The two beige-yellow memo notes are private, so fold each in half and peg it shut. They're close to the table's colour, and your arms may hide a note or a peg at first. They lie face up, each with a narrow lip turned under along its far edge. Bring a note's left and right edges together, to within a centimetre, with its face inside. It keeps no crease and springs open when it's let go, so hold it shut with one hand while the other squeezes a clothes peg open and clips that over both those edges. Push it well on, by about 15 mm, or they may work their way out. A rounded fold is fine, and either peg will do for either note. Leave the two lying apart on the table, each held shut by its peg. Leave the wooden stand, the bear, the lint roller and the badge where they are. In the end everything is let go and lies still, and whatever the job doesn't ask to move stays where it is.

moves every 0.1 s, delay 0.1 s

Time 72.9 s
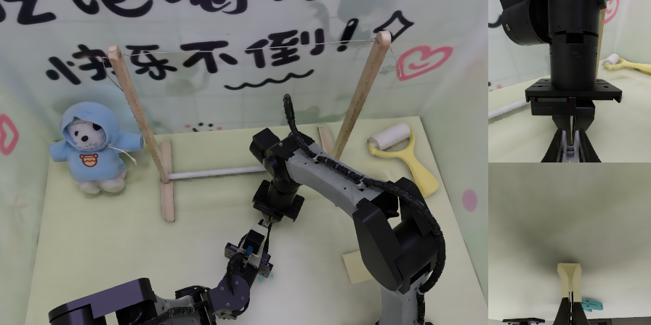C564 R512708311482594471590504456004 L510689306544512589589502455017

L500497500
L500497500500500499490
L500498500
L500499500500500499494
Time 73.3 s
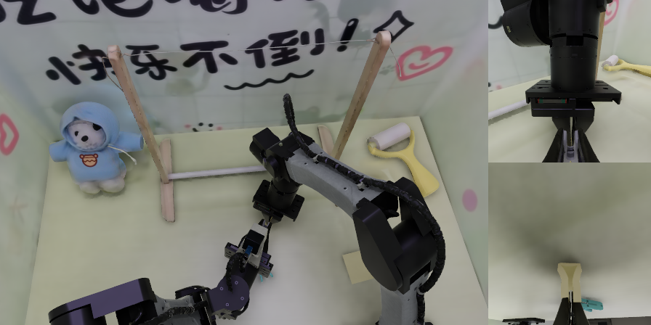C564 R512708311482594471590504456004 L510689306544511589589502455015

L500499500500500499494
L500499500500500500494
hold
hold
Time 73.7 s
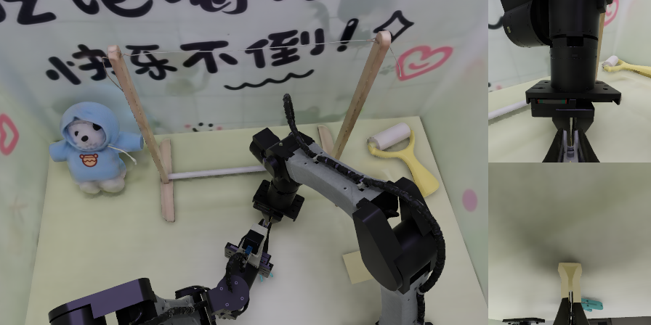C564 R512708311482594471590504456004 L510689306544511589589501455015

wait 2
L500501501500500499490
L501503502499500498490
L501506502
L501508501
L501513500
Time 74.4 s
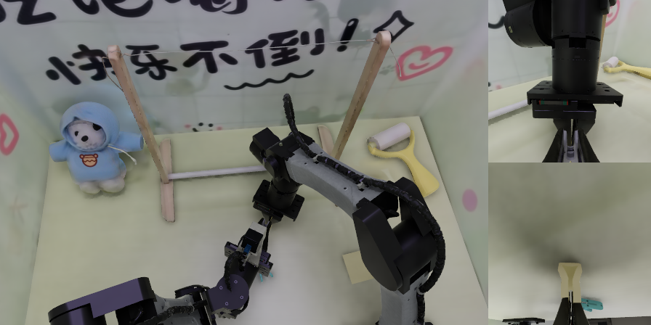C564 R512708311482594471590504456004 L509688307544510589590500455015

L501517500
L501520499
L501519499
L500517500
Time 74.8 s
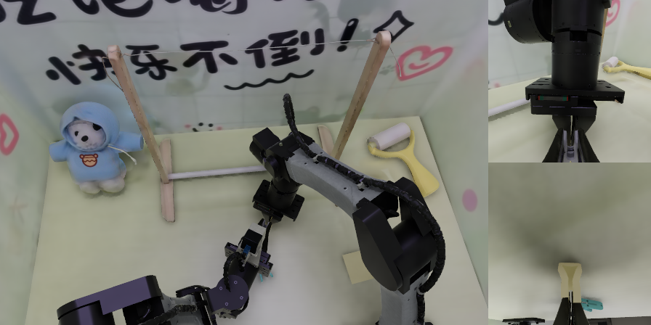C564 R512708311482594471590504456004 L510690307544510589590499455015

L500517500
L500517500
L500516500
L500514500
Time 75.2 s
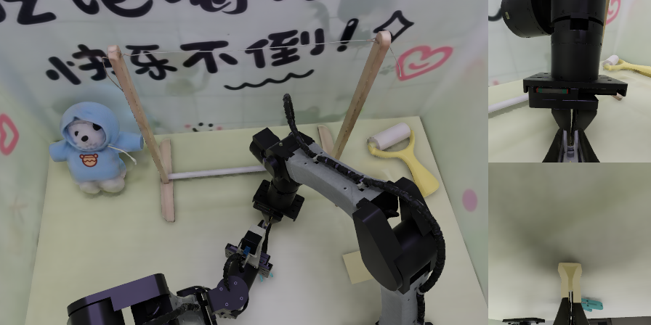C564 R512708311482594471590504456004 L510693307545510589589498455015

L501512499
L500511499
L500511500
L500512499
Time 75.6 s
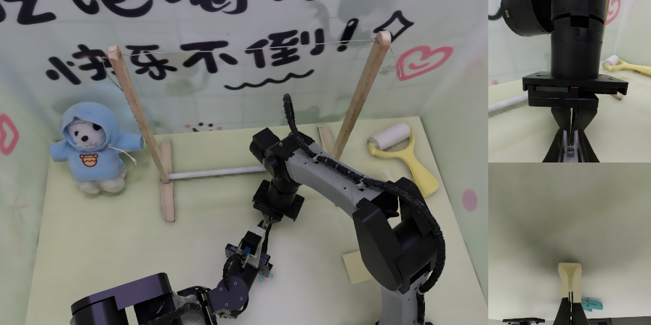C564 R512708311482594471590504456004 L510693307545509589589498455015

L500512499
L500510499
L500505500
hold
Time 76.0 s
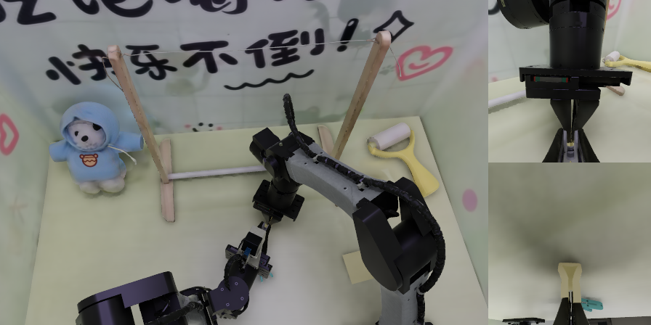C564 R512708311482594471590504456004 L510696307544511589589499455015

hold
hold
L500501500500500500509
hold
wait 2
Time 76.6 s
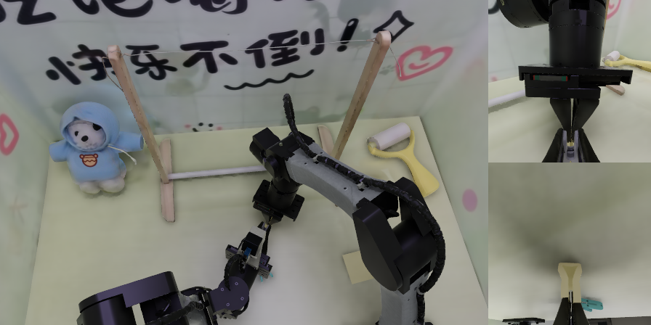C564 R512708311482594471590504456004 L510696307545511589589499455015

hold
L500500500500500500514
hold
L500500500500500500496
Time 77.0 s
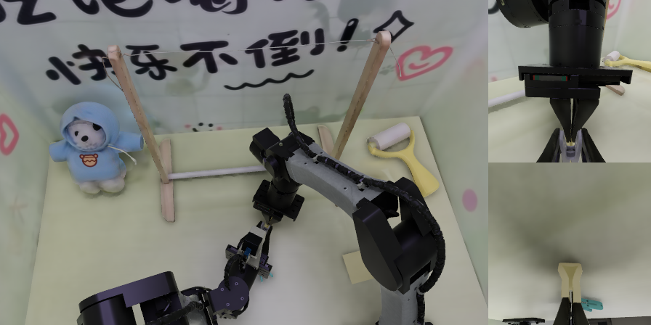C564 R512708311482594471590504456004 L510696307545511589589499455025

L500500500500500501490
L500500500500500501494
hold
hold
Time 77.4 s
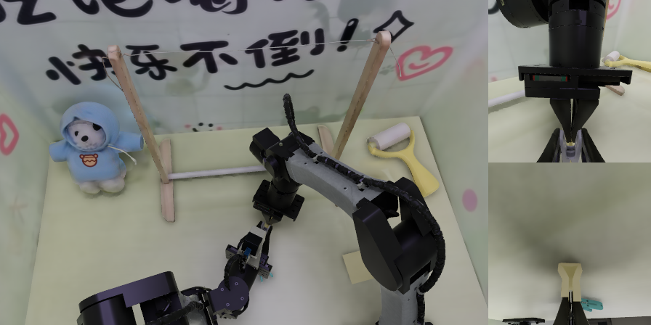C564 R512708311482594471590504456004 L510696307545511589589499455021

hold
L500500500500500500504
hold
hold
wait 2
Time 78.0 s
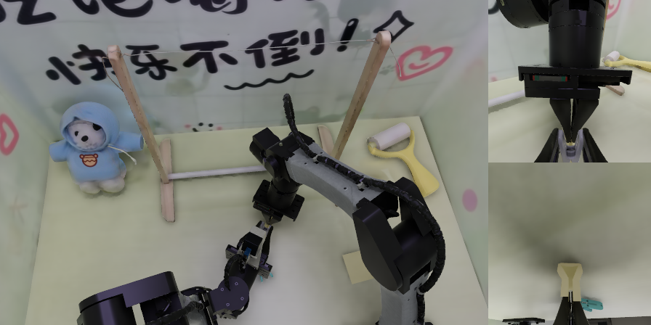C564 R512708311482594471590504456004 L510696307545511589589499455025

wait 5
R500500500500500500496
hold
hold
hold
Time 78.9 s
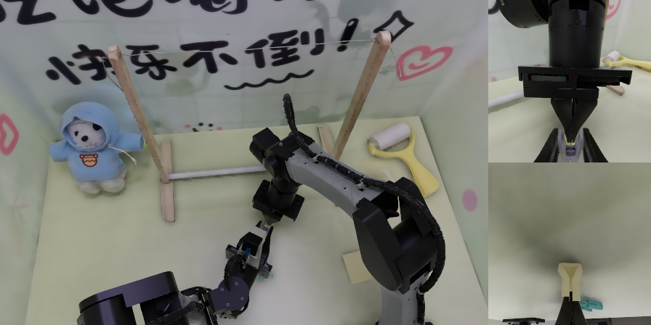C564 R512708311482594471590504456001 L510696307545511589589499455025

hold
L500500500500500500529
L500500500500500501529
L500500500500500501515
hold
